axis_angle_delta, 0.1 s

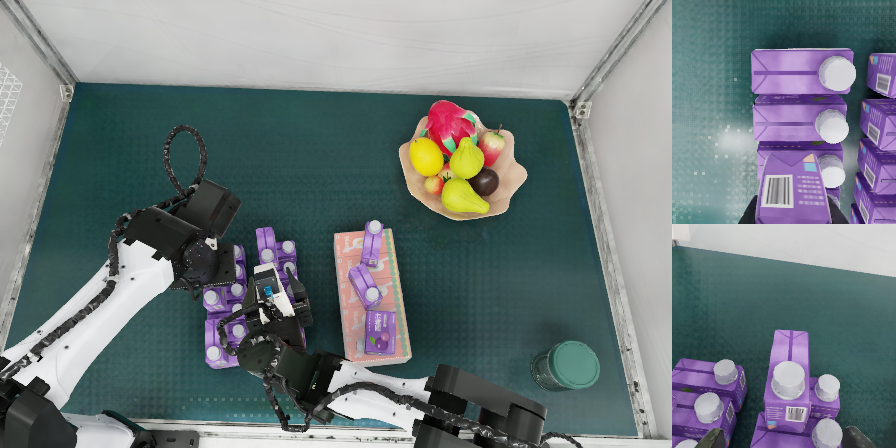R 275 85 115, 91 28 -30, 30 -95 2, 58. L 280 184 114, 13 3 -99, 15 -99 -1, 29. Camera 40 -20 907, 39 0 -92, 3 -100 2

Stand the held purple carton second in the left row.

right position: 0.0 0.0 0.0; rotation: 0.97 0.08 -0.22 0.1
left position: 0.0 -0.1 -0.9; rotation: -0.69 0.21 0.69 0.2; gripper: 2.4
